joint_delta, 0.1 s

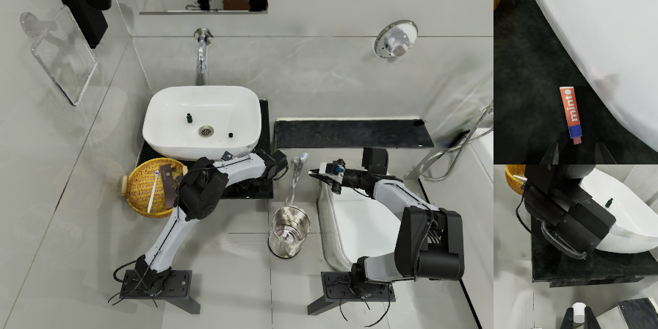R joints -5 82 41 -10 -64 -72, 313 -185 161, 35 87 -33, 90 -22 39, 10. L joints -47 137 105 -60 -50 -113, 401 78 41, 54 55 -64, 82 -51 25, 31. Camera -151 20 905, 56 1 -83, 1 -100 -1

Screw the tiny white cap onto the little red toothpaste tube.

R500500500500500500492 L514505481546500529499
